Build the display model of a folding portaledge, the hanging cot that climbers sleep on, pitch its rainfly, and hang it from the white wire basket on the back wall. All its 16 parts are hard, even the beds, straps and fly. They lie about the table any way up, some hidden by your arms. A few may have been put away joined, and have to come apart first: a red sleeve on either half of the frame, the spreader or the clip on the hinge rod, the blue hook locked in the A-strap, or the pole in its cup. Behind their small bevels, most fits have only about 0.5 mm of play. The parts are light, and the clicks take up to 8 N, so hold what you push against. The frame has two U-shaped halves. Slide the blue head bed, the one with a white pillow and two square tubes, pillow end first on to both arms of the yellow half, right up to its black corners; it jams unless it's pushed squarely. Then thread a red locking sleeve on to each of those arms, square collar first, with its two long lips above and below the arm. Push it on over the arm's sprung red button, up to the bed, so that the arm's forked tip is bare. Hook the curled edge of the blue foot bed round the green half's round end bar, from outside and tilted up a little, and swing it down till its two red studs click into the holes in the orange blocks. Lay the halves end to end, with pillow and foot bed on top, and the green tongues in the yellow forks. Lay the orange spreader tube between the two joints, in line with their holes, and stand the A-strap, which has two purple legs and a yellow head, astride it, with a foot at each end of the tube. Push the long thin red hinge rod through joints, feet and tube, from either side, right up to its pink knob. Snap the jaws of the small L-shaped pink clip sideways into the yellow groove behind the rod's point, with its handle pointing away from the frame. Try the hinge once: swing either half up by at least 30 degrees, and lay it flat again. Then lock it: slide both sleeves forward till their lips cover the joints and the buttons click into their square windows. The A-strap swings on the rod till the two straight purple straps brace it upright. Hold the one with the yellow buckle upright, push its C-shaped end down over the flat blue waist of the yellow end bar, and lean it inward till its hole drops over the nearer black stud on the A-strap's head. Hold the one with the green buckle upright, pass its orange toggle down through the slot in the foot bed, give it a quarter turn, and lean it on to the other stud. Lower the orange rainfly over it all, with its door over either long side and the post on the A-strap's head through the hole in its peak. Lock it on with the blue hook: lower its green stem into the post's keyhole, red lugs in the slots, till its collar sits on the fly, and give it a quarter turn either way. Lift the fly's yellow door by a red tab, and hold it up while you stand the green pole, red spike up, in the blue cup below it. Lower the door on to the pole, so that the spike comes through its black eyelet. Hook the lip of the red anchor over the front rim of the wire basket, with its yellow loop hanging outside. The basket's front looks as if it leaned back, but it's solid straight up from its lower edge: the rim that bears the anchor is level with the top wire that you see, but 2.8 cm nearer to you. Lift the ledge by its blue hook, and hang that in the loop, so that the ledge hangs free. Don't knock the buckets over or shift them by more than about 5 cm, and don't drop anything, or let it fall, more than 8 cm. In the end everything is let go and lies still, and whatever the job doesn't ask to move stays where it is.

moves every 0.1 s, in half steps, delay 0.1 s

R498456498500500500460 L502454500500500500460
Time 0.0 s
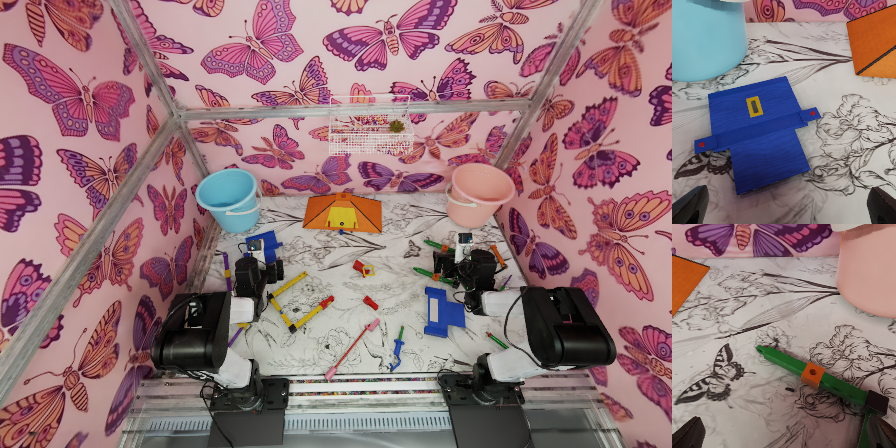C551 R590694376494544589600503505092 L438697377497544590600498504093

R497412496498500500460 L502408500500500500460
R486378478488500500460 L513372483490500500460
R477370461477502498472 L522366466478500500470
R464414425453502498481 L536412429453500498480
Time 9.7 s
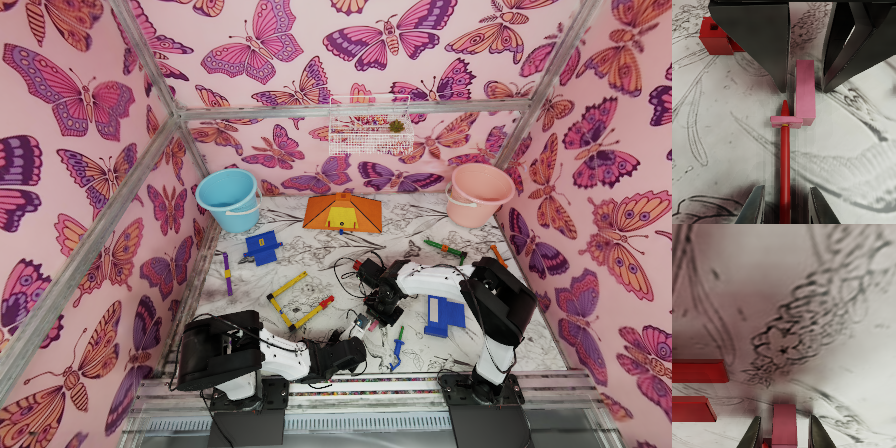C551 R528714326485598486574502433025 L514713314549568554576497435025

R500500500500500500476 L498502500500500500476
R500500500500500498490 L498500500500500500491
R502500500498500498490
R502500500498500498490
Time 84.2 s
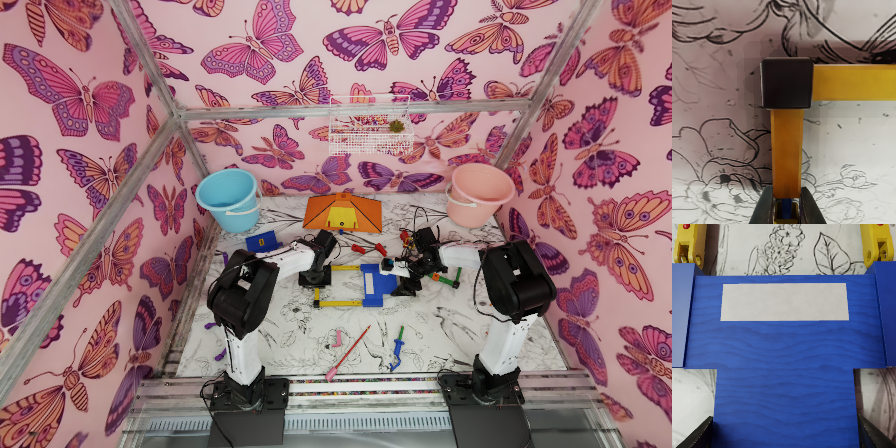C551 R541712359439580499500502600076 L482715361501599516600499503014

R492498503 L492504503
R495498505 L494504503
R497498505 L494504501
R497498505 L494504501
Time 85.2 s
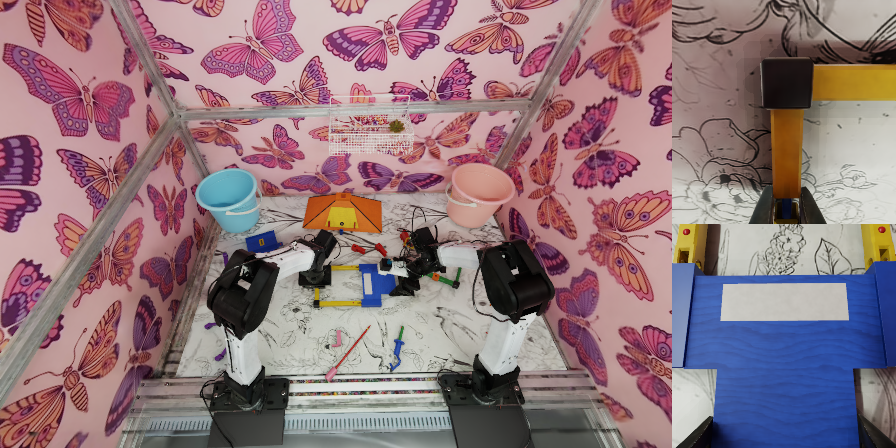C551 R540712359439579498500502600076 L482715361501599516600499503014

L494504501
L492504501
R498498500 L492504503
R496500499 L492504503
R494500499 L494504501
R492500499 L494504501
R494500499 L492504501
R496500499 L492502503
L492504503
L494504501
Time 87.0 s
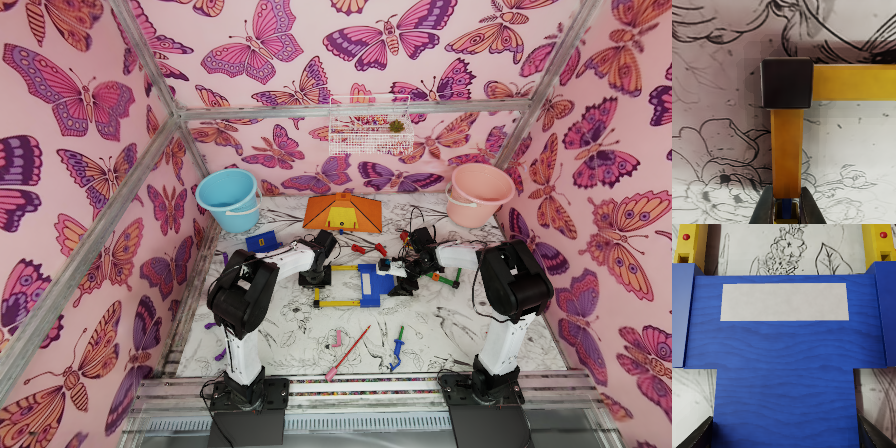C551 R539712359440580498500502600076 L482715361501599516600499503014

R494500501 L494504501
L494502503
L492504503
L492504503
L492504501
L494504501
L494504501
R496498501 L492504503
R494500499 L492504503
R492498499 L492504503
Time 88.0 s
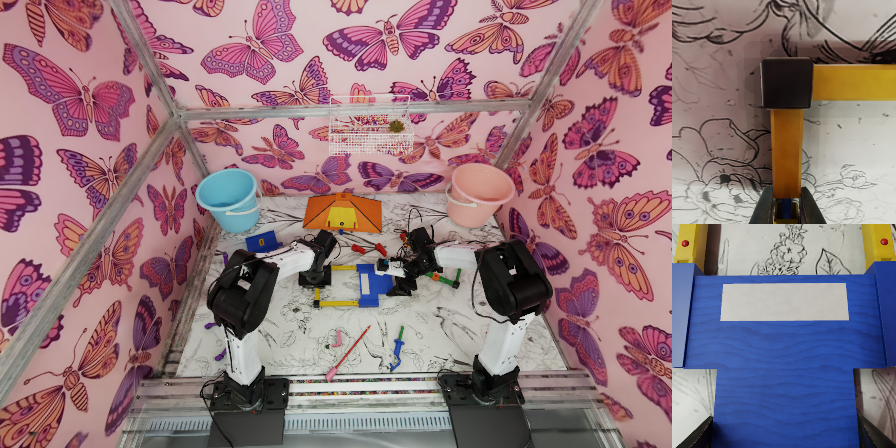C551 R538712359440580498500502600076 L482715361501599516600499503014

R490498500 L494504501
R494498501 L492504501
R496498501 L492504503
L492504503
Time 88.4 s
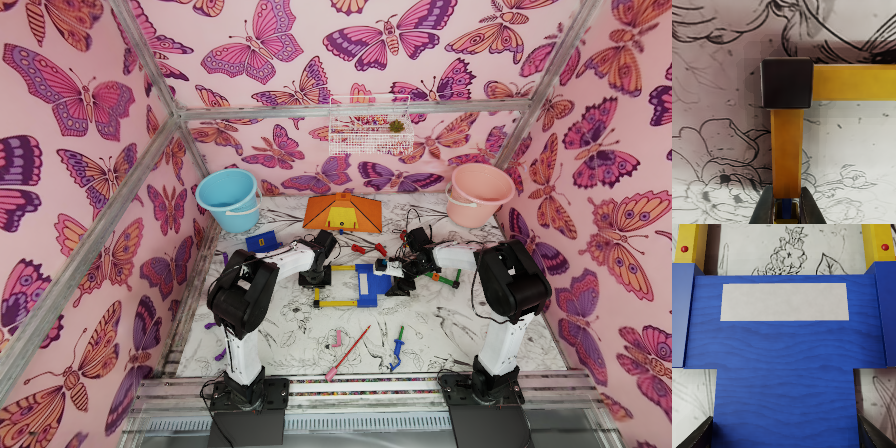C551 R537712359440580499500502600076 L482715361501599516600499503014

L494504501
L494504501
L492502503
L492504503
L492504503
R500500502 L494504501502500500514
R502500502 L494504503502500500507
L492502503501498496505
L486494500499498494500
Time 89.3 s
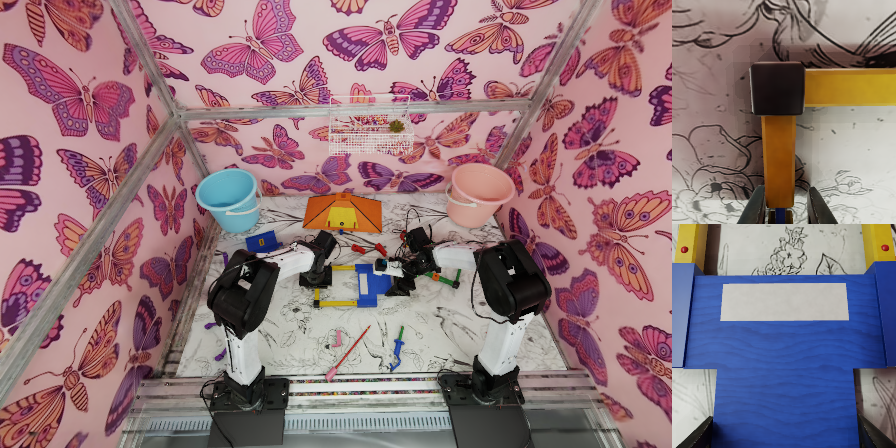C551 R537712359440580498500502600076 L482716361503598517600497503022

R494498501 L487494496498500490500
R486498500 L489494496498500486500
R475496496498498502490 L495494493495502485500
R466494492497498505490 L500494490495504483500
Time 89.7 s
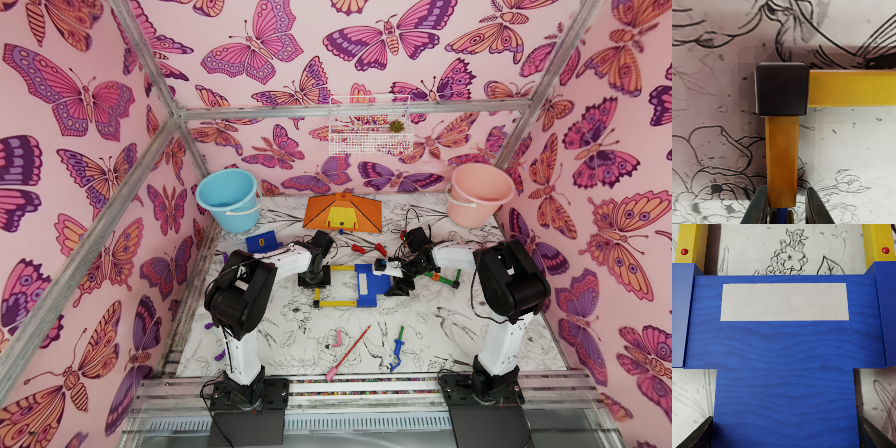C551 R536712359440580498499502600076 L482716361507598517600492504021

R460494493497498505490 L502494489496504487500
R454494492499498506490 L504494489496506489500
R448494495499498506490 L504494489497506492500
R440496494499498506490 L504494491497504492500
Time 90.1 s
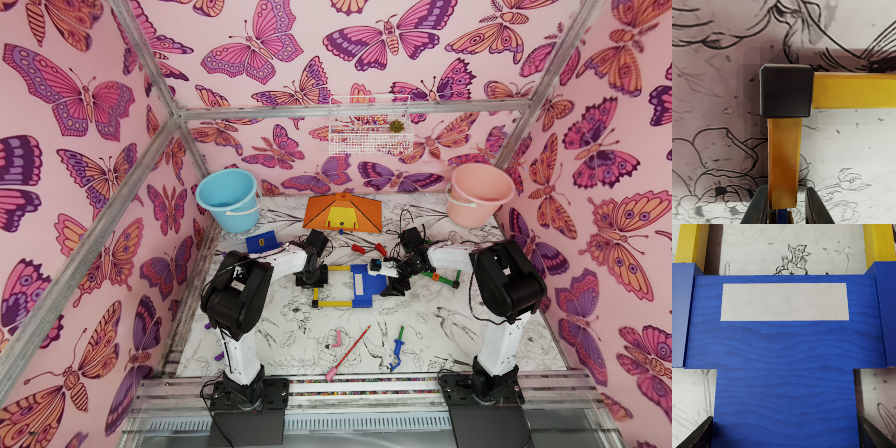C551 R532712359440580498499502600076 L481715361512598516599487504021

R438494495499498506490 L504494491497504494500
R438494495499498506490 L506494491497504494500
R438494495499498506490 L506494491499506494500
R438494495499498508490 L508494490499506492500
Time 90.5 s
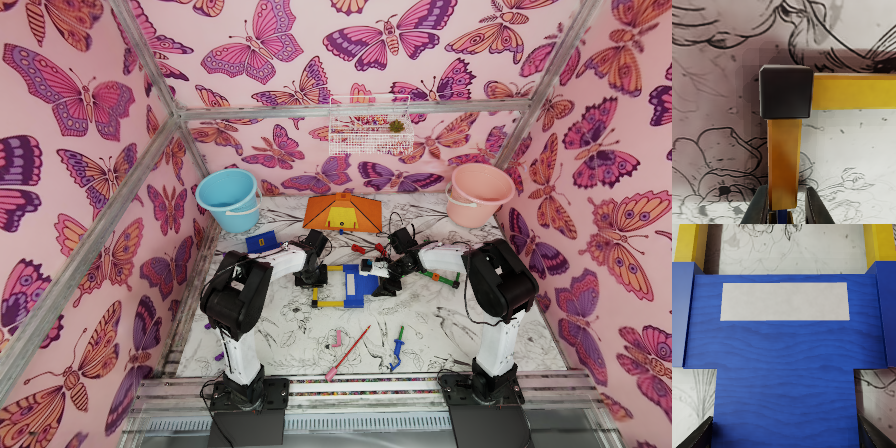C551 R525712359440580498499502600076 L481715361512598516599487505021

R440494496499498508490 L508494490497504492500
R440494496499498508490 L509496492497504494500
R445494498499498506490 L506496491497504494500
R447494497 L504496491497502496500
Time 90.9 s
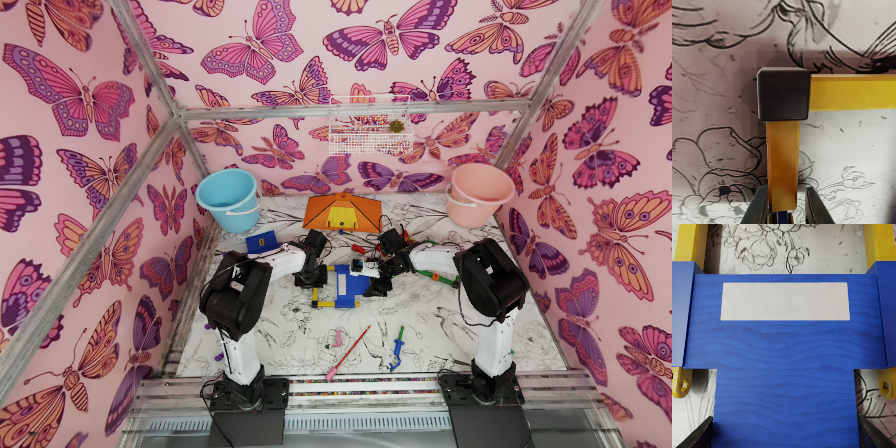C551 R518712359440580498499502600076 L481715361512598516599487504021

R451496499499500504490 L503496491
R455496498 L499496492
R460496501 L495496495
R464498502500504502490 L491496496
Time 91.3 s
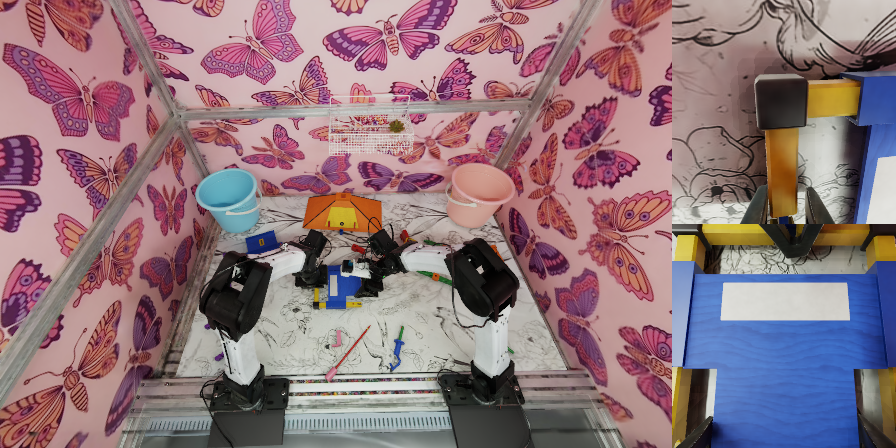C551 R511712358440580497497502600076 L482715361515598516599485503021

R474498505 L489496496
R479498506 L487496496499498504500
R481500507 L487496496
R481500507500504500490 L487496496
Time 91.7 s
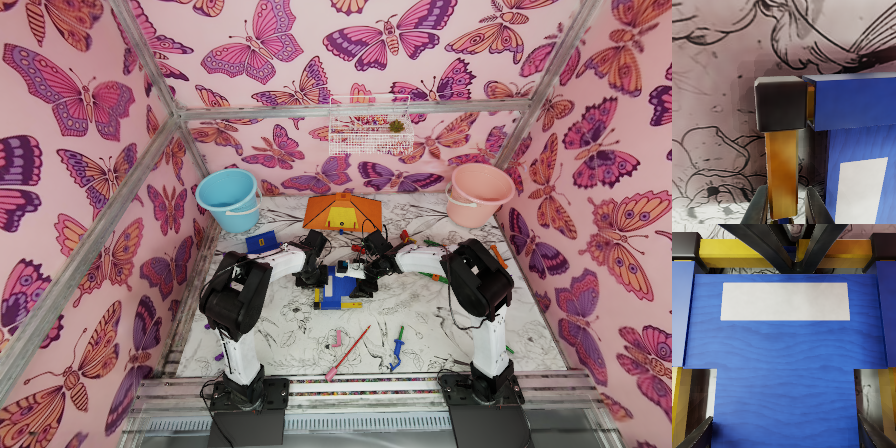C551 R507712358440580497498503600076 L482715361516598515599484502021

R489500508 L486496499499498506500
R494500511 L486496500501498506500
R500502510502506500490 L488496500501498506500
R506502511 L488496500501498506500
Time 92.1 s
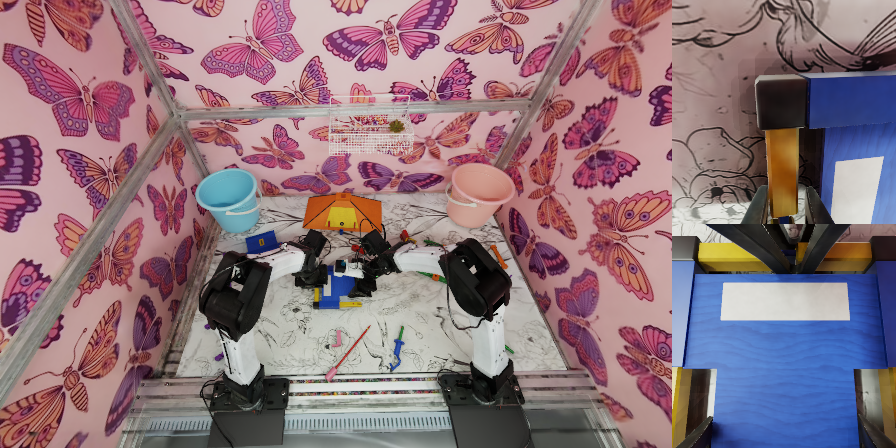C551 R506712358440580496498503600076 L482715361515598516599484503020

R506502511 L488496500501498506500
R504502509 L490496500
R504502509 L492496499
R504502511 L492496499
R504502509 L494496501
R506502509 L496496503
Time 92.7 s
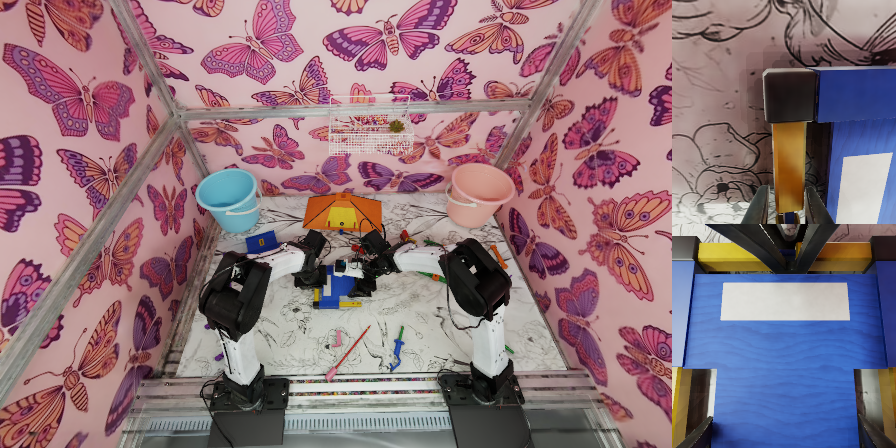C551 R506712358440580497498503600076 L481715360514598515599486503020

R504502509 L501496504
R503502506 L503496504
L503498504
L503498504
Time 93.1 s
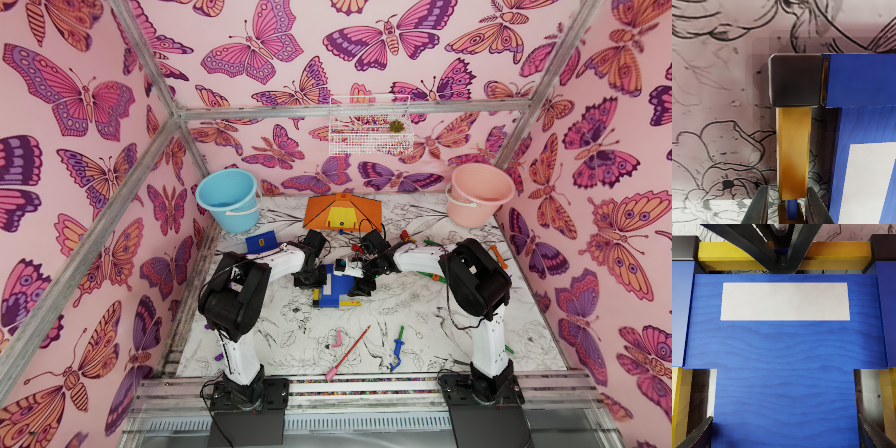C551 R506712359440580498500502600076 L481715360513598515599487503020

L503500504
L503500504
L503500504
L503500504
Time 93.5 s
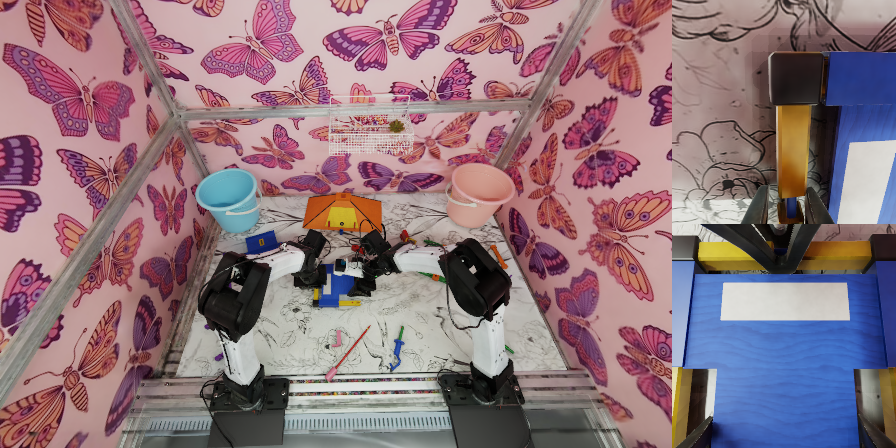C551 R506712359440580499500502600076 L481715361513598515599487503020

L503500504
hold
hold
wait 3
R502500498498500500516
